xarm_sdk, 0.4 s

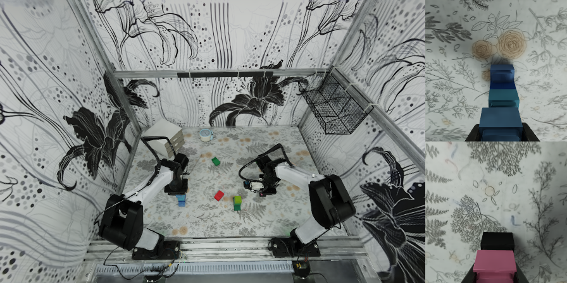R 249 -213 44, -2 -1 -100, 100 -2 -2, 31. L 225 220 93, 0 0 -100, 1 -100 0, 30. Camera -119 54 906, 64 0 -77, -2 -100 -1
right.set_servo_cartesian([248.6, -212.7, 44.2, -179.1, 0.4, 88.9])
right.set_gripper_position(286)
left.set_servo_cartesian([225.0, 219.8, 93.3, -179.9, 0.2, 0.4])
left.set_gripper_position(284)

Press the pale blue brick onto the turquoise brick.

right.set_servo_cartesian([262.4, -205.7, 35.1, -180.8, -1.1, 88.9])
right.set_gripper_position(0)
left.set_servo_cartesian([221.6, 216.3, 89.3, -180.0, -0.2, 0.5])
left.set_gripper_position(0)
